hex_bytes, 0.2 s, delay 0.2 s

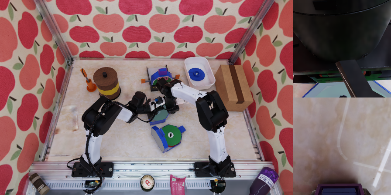R 161 937 480, 17 98 4, 24 0 -97, 46. L 100 909 468, 88 40 24, 24 6 -97, 0. Camera 963, 1 86 51, 100 -1 0

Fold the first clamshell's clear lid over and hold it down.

7C57FA7F5800800800FFF8008008007F77FF7F7FFF
